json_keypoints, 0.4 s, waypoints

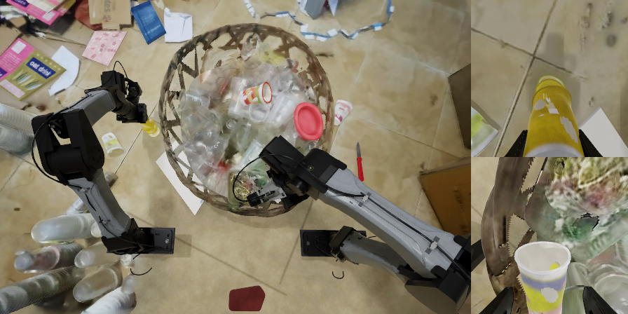R 161 -126 312, -2 6 -100, 90 43 1, 63. L 453 388 143, 18 0 -98, 0 -100 0, 42. Camera 82 2 964, 25 1 -97, 1 -100 -1
{"right": {"points": [163.9, -132.6, 432.1, 124.1, -143.6, 312.1, 198.8, -108.1, 312.6]}, "left": {"points": [431.0, 388.7, 260.9, 452.5, 357.3, 142.9, 452.6, 419.5, 142.8]}}

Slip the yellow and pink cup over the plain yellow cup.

{"right": {"points": [161.6, -133.9, 416.0, 120.5, -146.1, 296.6, 195.0, -111.1, 295.8]}, "left": {"points": [429.5, 388.4, 260.2, 449.6, 357.4, 142.0, 449.7, 418.0, 141.7]}}
